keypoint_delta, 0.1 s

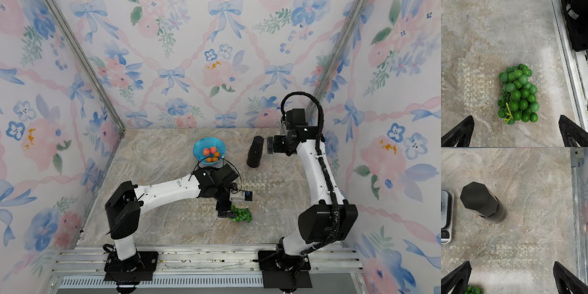R 255 627 503, 0 87 50, 100 0 -1, 91. L 62 768 305, 52 85 -7, -14 1 -99, 92. Camera 885, 0 78 63, 100 0 0

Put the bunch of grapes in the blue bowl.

R499500500496499500505499501 L501502501504500498503497507
